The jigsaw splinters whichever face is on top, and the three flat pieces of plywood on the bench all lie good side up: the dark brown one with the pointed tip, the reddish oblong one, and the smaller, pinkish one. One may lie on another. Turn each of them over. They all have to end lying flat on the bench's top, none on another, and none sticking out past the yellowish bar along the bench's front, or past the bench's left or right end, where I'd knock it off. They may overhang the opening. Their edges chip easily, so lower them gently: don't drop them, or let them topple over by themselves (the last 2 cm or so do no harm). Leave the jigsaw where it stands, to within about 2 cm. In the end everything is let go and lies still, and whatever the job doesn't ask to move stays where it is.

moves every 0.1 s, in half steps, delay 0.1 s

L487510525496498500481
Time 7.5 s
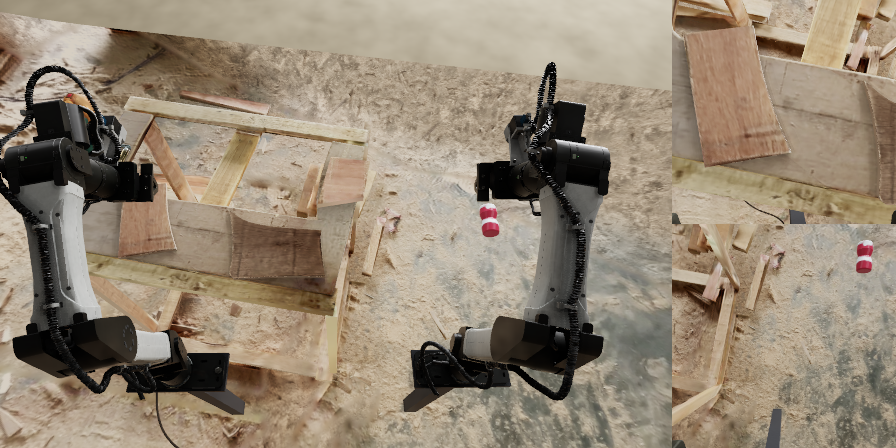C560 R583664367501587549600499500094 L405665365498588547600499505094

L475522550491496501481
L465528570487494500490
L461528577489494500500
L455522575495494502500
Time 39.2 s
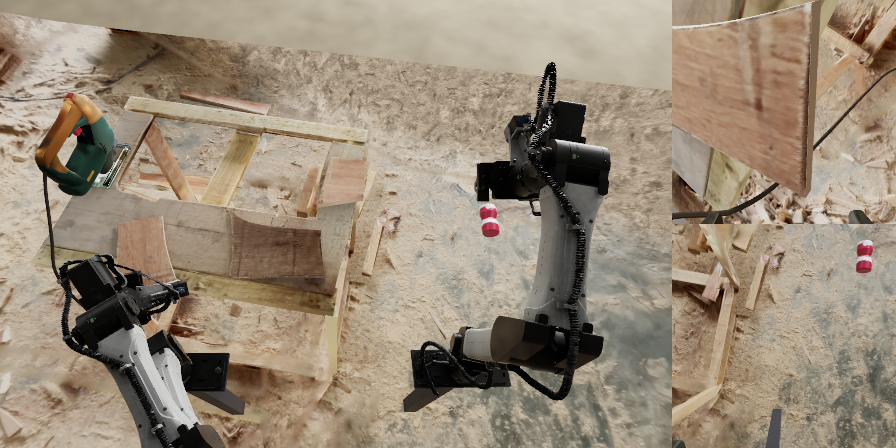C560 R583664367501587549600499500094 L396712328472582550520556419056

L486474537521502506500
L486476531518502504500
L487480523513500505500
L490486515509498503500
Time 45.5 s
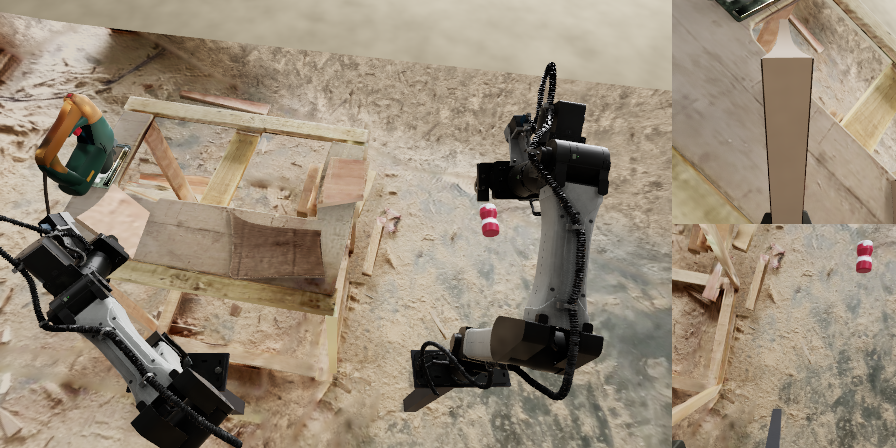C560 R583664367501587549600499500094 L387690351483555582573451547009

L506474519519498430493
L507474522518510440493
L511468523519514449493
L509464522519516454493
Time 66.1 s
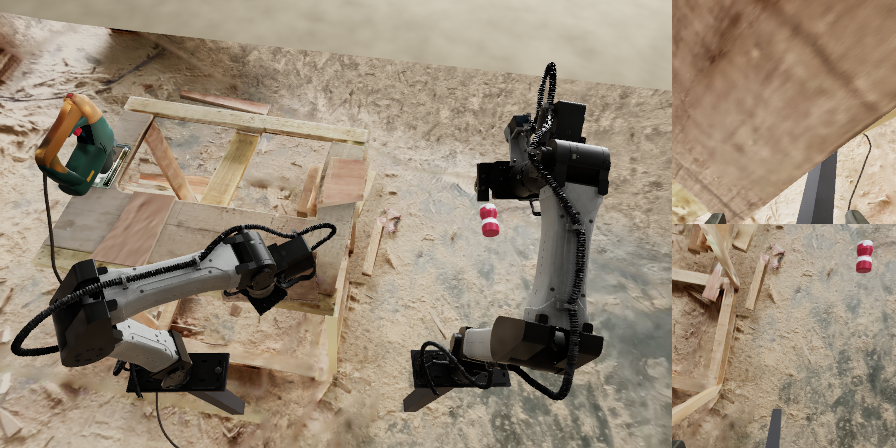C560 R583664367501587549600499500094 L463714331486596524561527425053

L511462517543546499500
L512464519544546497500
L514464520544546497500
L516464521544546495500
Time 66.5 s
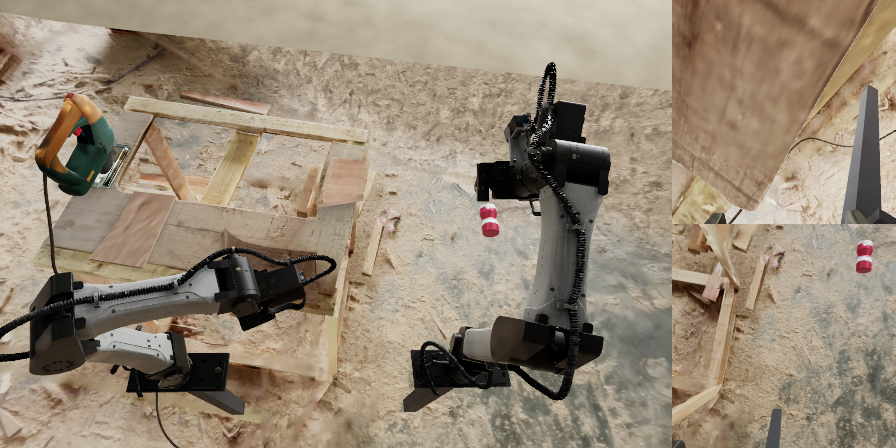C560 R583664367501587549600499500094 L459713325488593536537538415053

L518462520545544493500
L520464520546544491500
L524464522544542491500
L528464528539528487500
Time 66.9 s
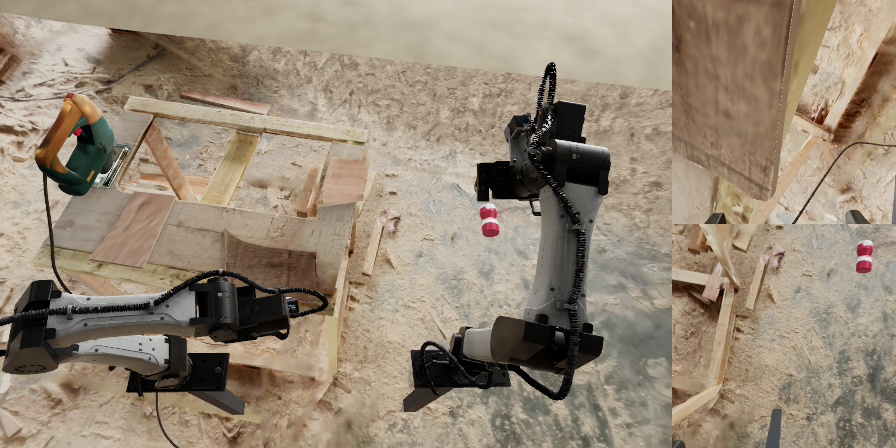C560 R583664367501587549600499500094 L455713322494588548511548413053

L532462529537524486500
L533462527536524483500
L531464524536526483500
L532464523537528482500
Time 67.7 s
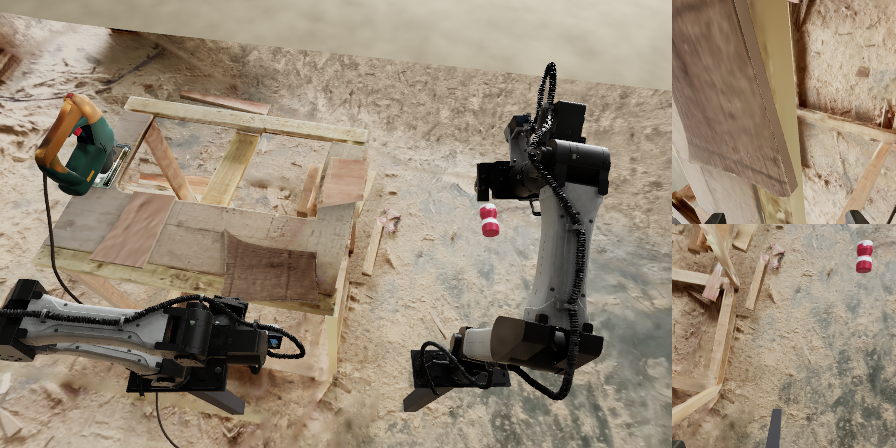C560 R583664367501587549600499500094 L451714320506579561478561424053

L544462525521500473500
L543464522519498473500
L543464522517498472500
L544464520517498472500
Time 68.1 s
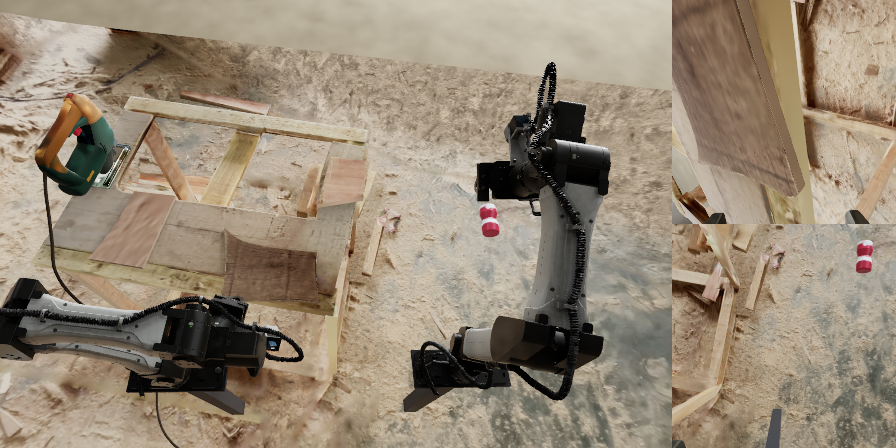C560 R583664367501587549600499500094 L451713320507577563475563426053

L542466520514498473500
L537472516513498477500
L530478511507498481500
L523482506505498487500
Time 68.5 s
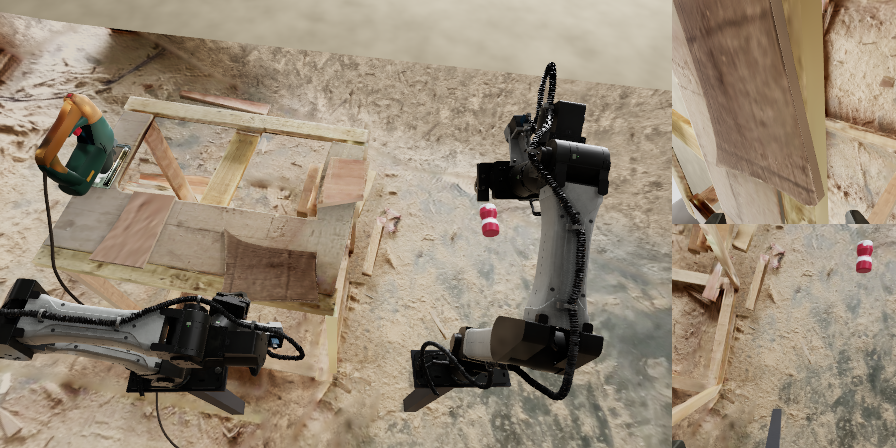C560 R583664367501587549600499500094 L454711322512573567479568430053

L516488502502498490500
L510492502500498494500
L504498500
hold
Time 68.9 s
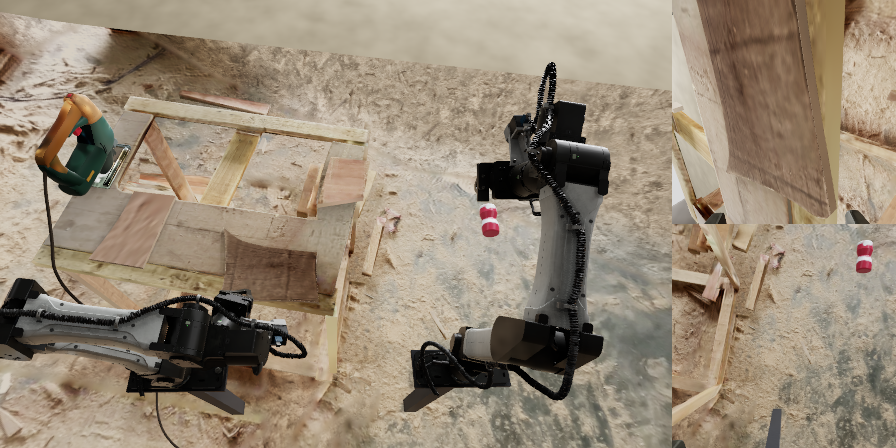C560 R583664367501587549600499500094 L457709323516571569482570431053

hold
hold
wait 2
L501498503491486497526
L505496508484474492526
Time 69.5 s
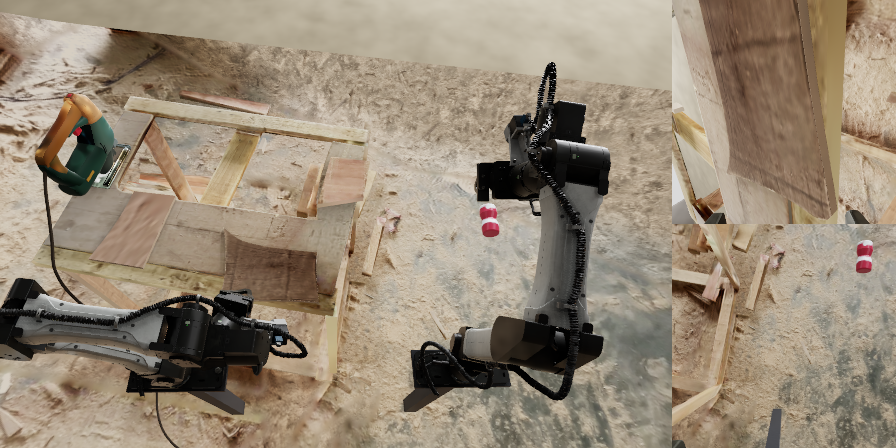C560 R583664367501587549600499500094 L457709323516571569484571431059

L511496510477464487514
L511504506473464486500
L511508504471462485500
L512508502472462483500
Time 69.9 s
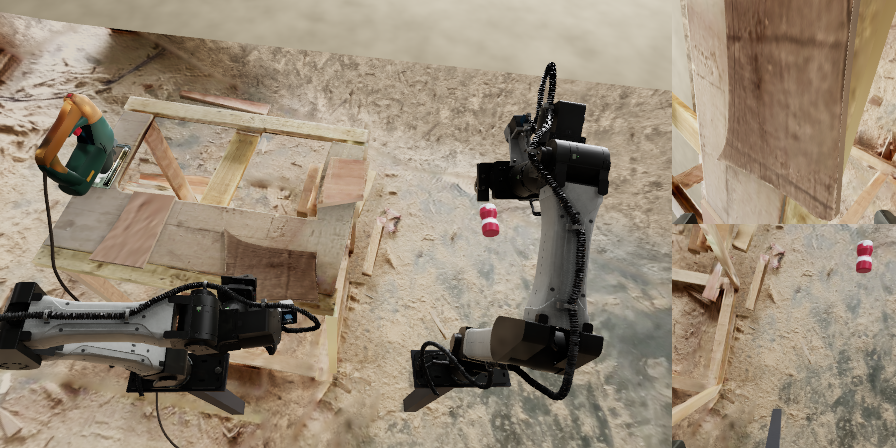C560 R583664367501587549600499500094 L459706327508575566502566425079

L513506505471460481500
L511508504470460483500
L511510506470460483500
L513512505472462483500
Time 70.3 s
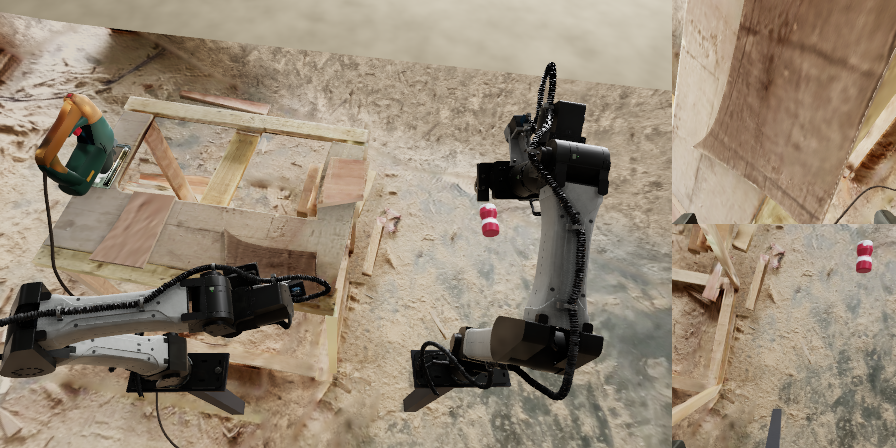C560 R583664367501587549600499500094 L462705330502580560527557422079

L512512507472462483500
L512512507472460483500
L513512511472460483500
L511512510472460483500
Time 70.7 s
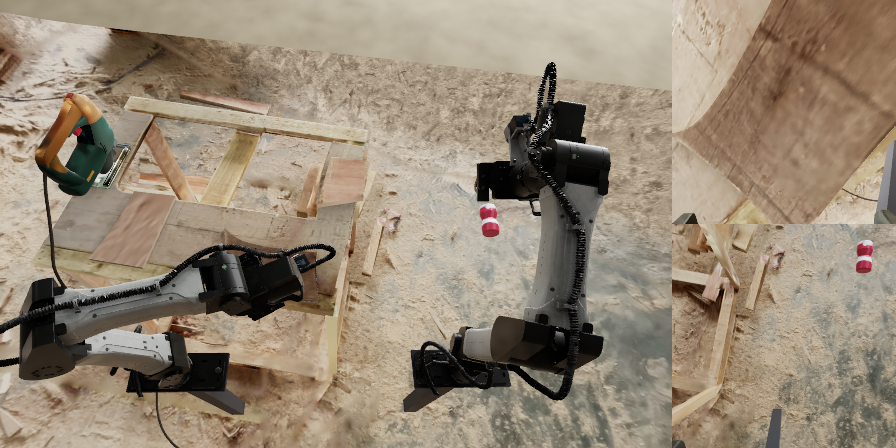C560 R583664367501587549600499500094 L465704335498585552549546426079

L509514510472460483500
L509514510470460483500
L508516512470458483500
L508516514470458483500
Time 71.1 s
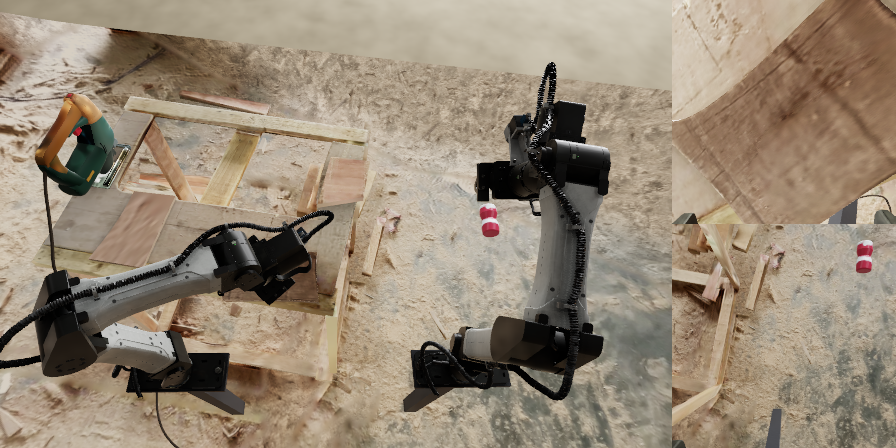C560 R583664367501587549600499500094 L467704341496590544569534437079

L506518513472458483500
L506518513472460483500
L505518515472460483500
L505518517470460483500
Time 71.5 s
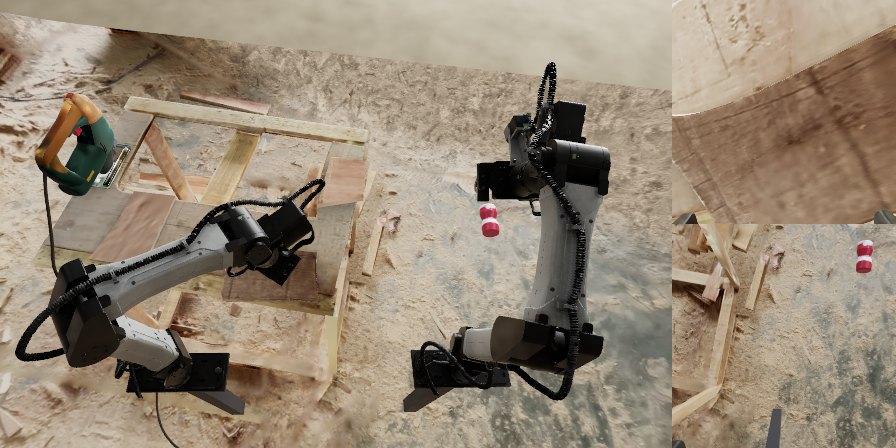C560 R583664367501587549600499500094 L468704348496593536585522453079

L503518516472460483500
L503518510473466486500
L504518501475472487500
L501516496476478489500
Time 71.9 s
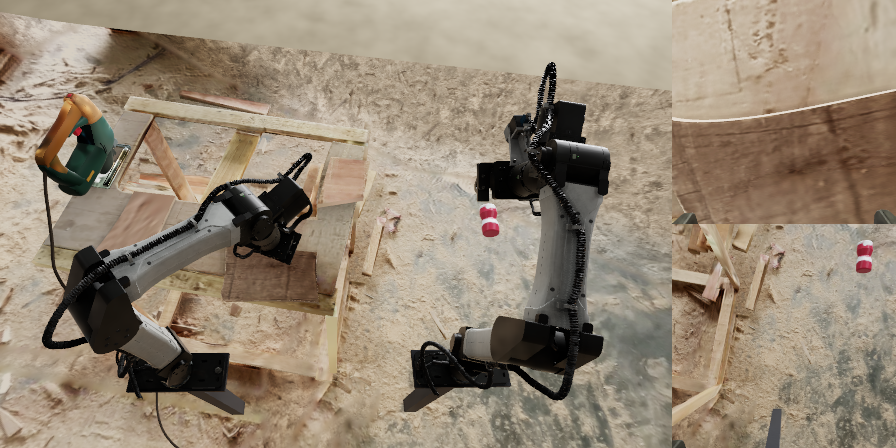C560 R583664367501587549600499500094 L468704356497596529595511471079

L501516492478482492500
L501516492479484492500
L502516490479486492500
L501518492481486493500
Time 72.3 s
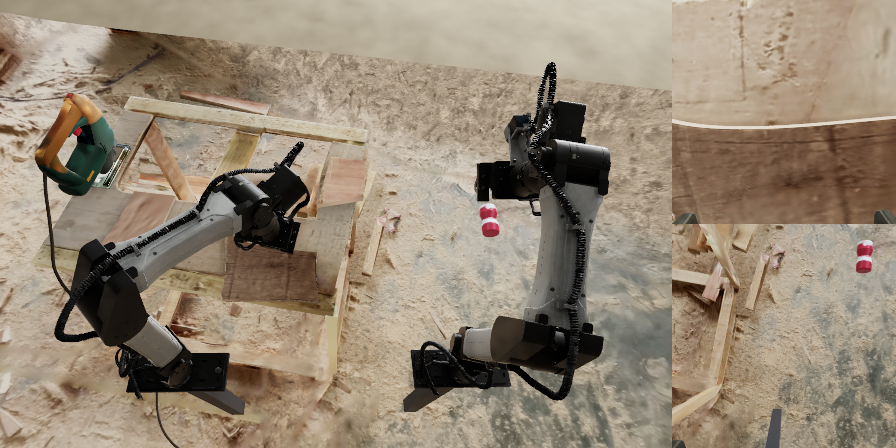C560 R583664367501587549600499500094 L468705359499597526598506482079

L502516490481488495500
L503516486482494496500
L503514480484498498500
L502514477485502499500
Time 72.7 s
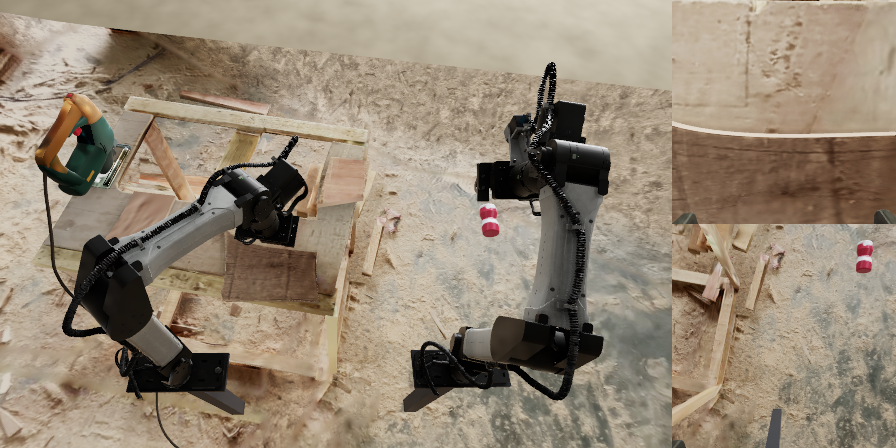C560 R583664367501587549600499500094 L468705361500597524599503489079

L502514477485502499500
L502514477485502499500
L501512479487502500500
L499510485491502501500
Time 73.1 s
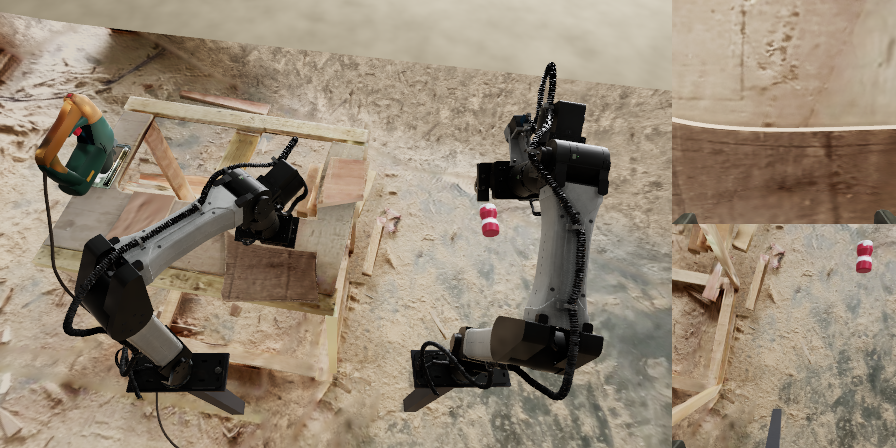C560 R583664367501587549600499500094 L468706360501598521599502488079

L499506491
L500504496
L499504497
hold
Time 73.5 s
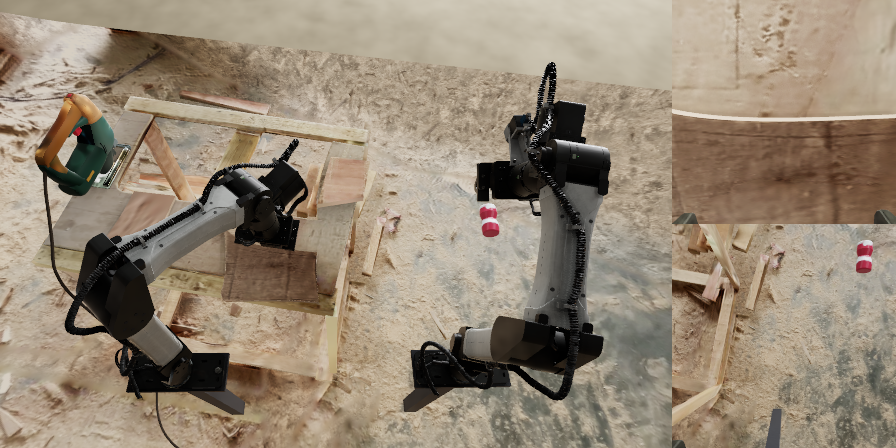C560 R583664367501587549600499500094 L468707358501598518599501488079

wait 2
L501516513493500502500
L504528529489500502500
L506538543484500503500
L508536548483502500500
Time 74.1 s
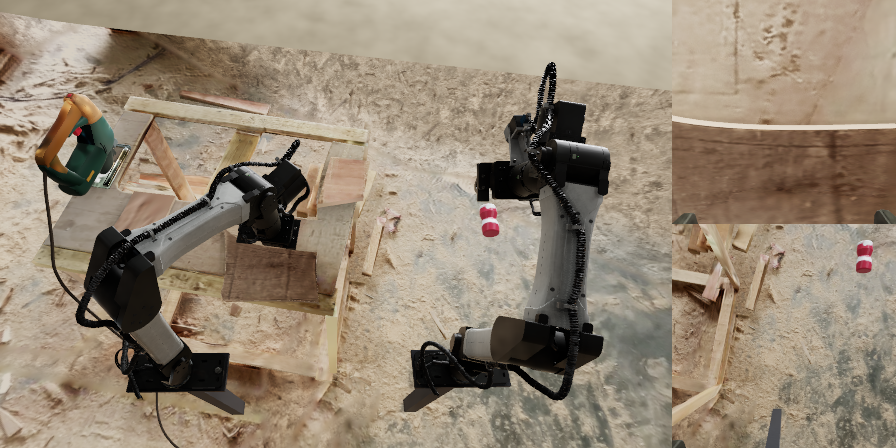C560 R583664367501587549600499500094 L468710360499599513599503490079

L508532548484504498500
L509532544484506498500
L506534530487506500500
L504534518494508500500
